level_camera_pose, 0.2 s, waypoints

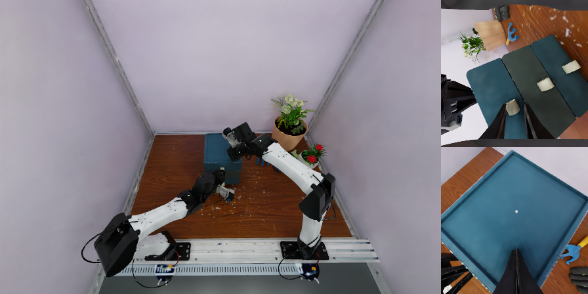R 47 630 501, -40 78 48, 77 0 64, 0. L 2 693 417, 47 38 80, -49 87 -12, 29. Camera 867, 0 76 65, 100 1 0
R512657375460578548577500564000 L500673354547538580451587488029

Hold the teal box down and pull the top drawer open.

R512659374462581545576500565000 L500671355547536581453588488017
